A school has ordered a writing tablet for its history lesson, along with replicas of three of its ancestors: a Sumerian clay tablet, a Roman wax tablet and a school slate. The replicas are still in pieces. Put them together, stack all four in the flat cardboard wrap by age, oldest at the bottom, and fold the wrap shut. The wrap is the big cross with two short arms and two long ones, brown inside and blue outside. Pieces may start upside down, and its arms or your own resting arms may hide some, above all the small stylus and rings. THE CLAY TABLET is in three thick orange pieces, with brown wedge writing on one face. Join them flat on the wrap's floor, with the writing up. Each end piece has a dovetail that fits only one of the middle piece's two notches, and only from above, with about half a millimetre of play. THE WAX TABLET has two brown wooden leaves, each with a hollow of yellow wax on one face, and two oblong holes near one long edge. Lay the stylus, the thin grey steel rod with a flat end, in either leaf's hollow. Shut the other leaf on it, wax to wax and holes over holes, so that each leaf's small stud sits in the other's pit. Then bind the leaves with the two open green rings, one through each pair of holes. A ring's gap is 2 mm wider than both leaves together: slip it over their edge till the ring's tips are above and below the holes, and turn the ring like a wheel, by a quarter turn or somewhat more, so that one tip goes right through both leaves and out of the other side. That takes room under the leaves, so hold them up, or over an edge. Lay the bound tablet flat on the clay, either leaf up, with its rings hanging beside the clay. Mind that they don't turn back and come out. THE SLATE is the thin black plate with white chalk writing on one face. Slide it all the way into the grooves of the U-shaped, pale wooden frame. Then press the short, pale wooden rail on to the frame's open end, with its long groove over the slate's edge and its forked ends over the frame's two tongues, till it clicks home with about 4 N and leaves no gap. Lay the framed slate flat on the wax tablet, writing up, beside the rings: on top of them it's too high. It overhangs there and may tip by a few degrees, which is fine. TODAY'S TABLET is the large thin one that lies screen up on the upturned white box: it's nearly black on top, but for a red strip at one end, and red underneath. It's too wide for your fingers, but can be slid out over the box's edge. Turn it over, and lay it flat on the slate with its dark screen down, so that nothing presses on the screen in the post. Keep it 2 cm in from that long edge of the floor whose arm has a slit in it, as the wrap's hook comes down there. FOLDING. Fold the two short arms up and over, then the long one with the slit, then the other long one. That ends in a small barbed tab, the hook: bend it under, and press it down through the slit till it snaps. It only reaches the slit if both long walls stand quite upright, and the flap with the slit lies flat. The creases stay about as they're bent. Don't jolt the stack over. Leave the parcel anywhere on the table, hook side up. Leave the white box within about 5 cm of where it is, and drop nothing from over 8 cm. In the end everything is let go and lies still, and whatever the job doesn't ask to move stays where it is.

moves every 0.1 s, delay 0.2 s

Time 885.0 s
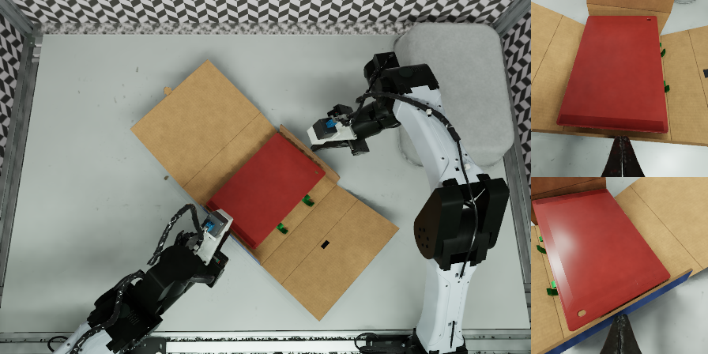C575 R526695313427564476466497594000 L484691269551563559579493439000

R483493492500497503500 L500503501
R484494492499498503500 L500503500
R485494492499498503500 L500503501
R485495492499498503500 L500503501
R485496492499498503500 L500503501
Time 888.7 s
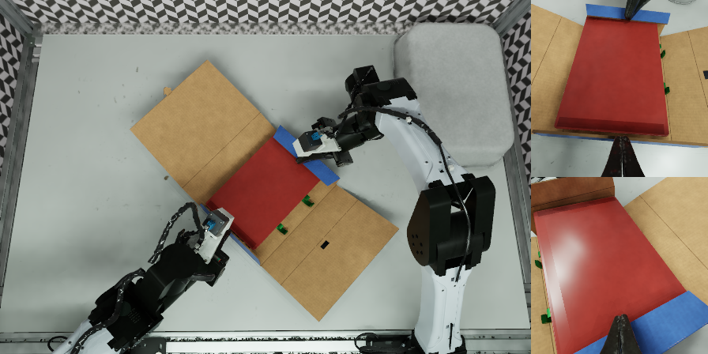C575 R518698307426560471462498593000 L484691270552563559578493438000

R504505504 L499503499
R504505504 L499503499
R504505504 L499503499
R504505504 L499503498
R504505504 L499503499
R504505504 L499503498
R503506503 L501503501
R503507503 L503504503500500501500
R502506503 L505503505502501500500
R503506503 L507500507504503499500
R503506503 L509496508505503497500
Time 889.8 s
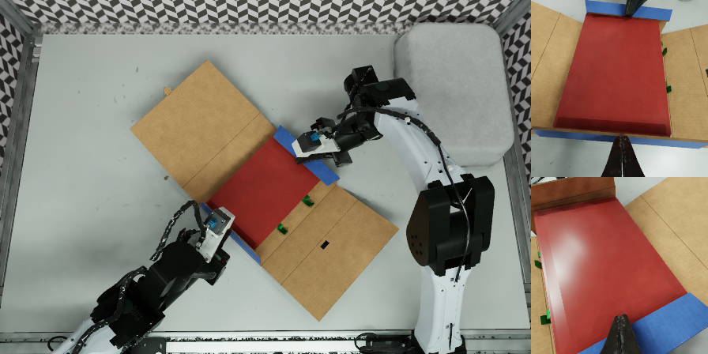C575 R518698307426560471462498593000 L484693270551564558578494438000

R502506503 L509495509506503497500
R502506503 L510494508506503497500
R502506503 L509493509507503496500
R503506503 L509492509507503496500
R503506503 L510492509507503495500
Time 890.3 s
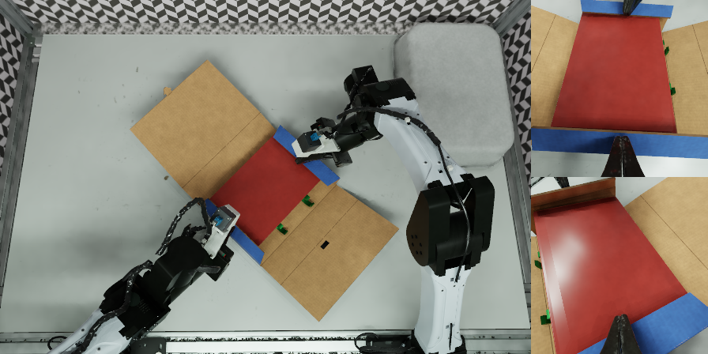C575 R518699307426560471462497593000 L486695273552563558577496436000

R502506502 L509493507506502495500
R502506502 L509494505505502496500
R502506502 L507497503504502496500
R502506503 L506500502504502497500
R502506502 L506504501503502497500
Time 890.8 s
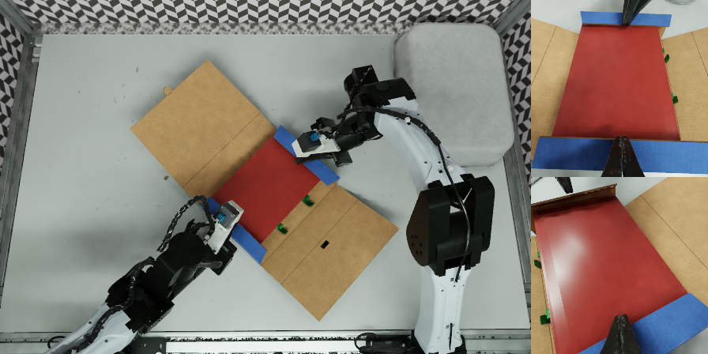C575 R518699307426561471462497592000 L488694275553560560576498435000

R502506502 L505508500502502497500
R502506502 L503515498501502498500
R502506503 L501521496
R503506503 L499523494
R503506503 L498523493
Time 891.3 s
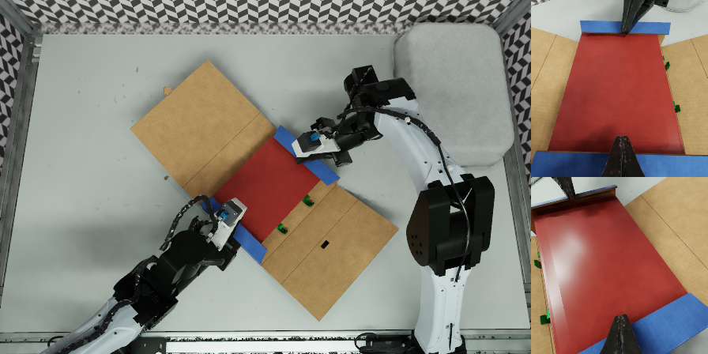C575 R518699307426561471462497592000 L490695278556555562575498434000

R502506502 L497519492497502501500
R502506502 L496516491497501501500
R502506502 L496514490497501502500
R502506502 L496514490497501502500
R502506502 L496514490496501502500
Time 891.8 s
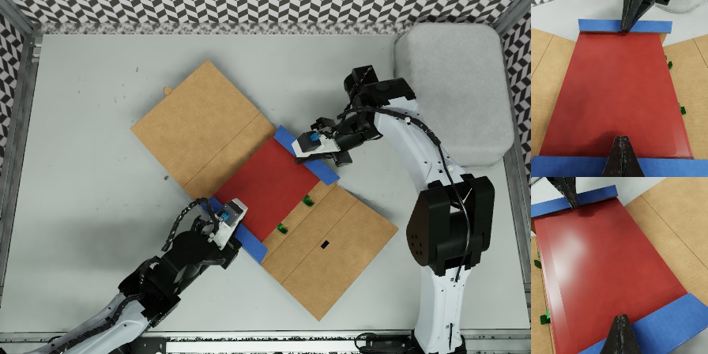C575 R518699307426561471462497592000 L491698278557553563575498434000

R502506502 L495514491496501502500
R503506503 L496514490496501503500
R503506503 L496514490496501503500
R502506502 L496514490496501503500
R501506502 L495514491496501503500
R501500502 L495514491496501503500
R502495502 L495514491496501502500
R502489502 L496514490496501502500
R501484501 L496514490496501503500
R501485500 L496508491496501503500
R499486498498501503500 L495504491496501503500
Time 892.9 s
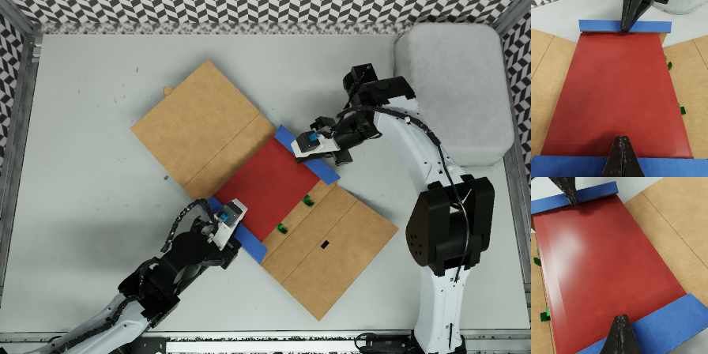C575 R518698308428564472461496592000 L490698278557553563575498434000

R498487496496501504500 L495500491496501503500
R498487496496501504500 L496500492496501502500
R498487496496501504500 L498497494497501502500
R498487495496501505500 L500494495
R497487495496501505500 L501492496
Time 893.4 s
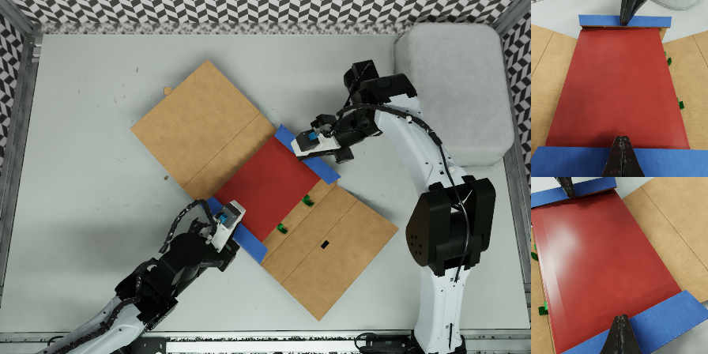C575 R519698309430566473461495592000 L489697277556556562575498434000

R497487495496501505500 L501489497
R497487495496501505500 L502486499
R497487495496501505500 L503486499
R497487495496501505500 L504486500502501497500
R497487495496501505500 L505486501502501496500
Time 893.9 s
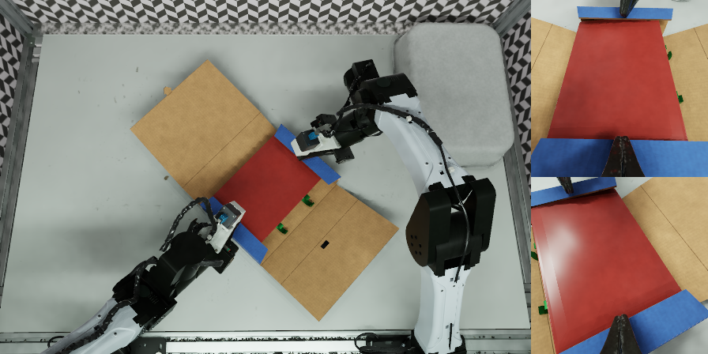C575 R519698309430566473461496592000 L488697276554560559575498434000

R497488497497501505500 L505486502503501496500
R497490499498501504500 L506486502503501496500
R498491500499501504500 L506486501503501496500
R498492500499501503500 L506486501503501496500
R499493500499501503500 L506486502503501496500
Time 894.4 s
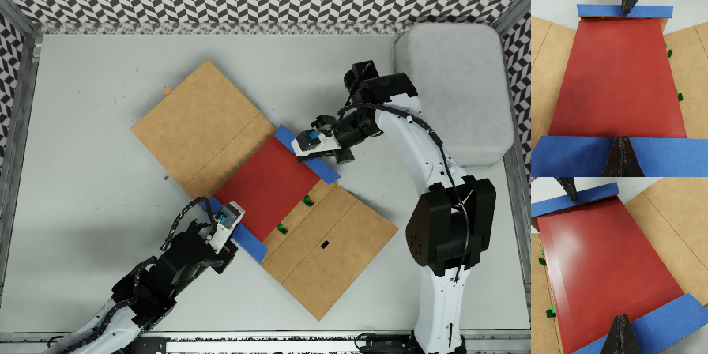C575 R519696308429564471461498592000 L488697275554560559575498434000

R499493500500501503500 L505486502503501496500
R499494501500501503500 L505486502503501496500
R498494501500501503500 L506486502503501496500
R498494501500501503500 L506486501503501496500
R498494501500501503500 L506486501503501496500
R498494501500501503500 L506486502503501496500
R498494501500501503500 L505486502503501496500
R499494501 L505486502503501496500
R500495501 L506486502503501496500
R500496500 L506486501503501496500
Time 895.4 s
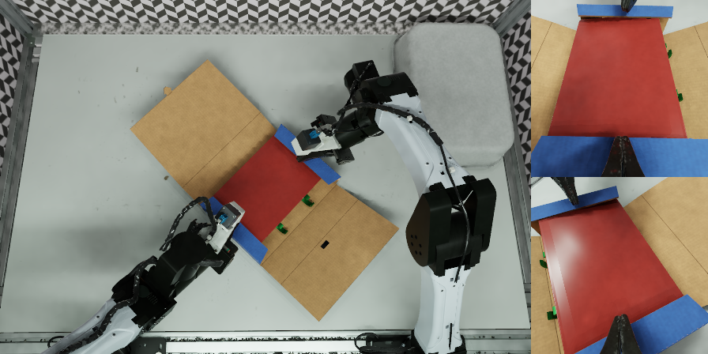C575 R518696308428563471461498592000 L488697275554560559575498434000

R500497500 L506486501503501496500
R500497500 L506486502503501496500
R500497500 L505486502503501496500
R500497500 L505486502503501496500
R500497500 L506486502503501496500
R500497500 L506486501503501496500
R500497500 L506486501503501496500
R500497500 L505486502503501496500
R500498500 L505486502503501496500
R500498500 L505486502503501496500
R503476499500501499500 L503466504502500497500
R506455497500502499500 L500445507502498497500
R514448490500505495500 L488445515501494498500
R522450480499507492500 L475462520498490501500
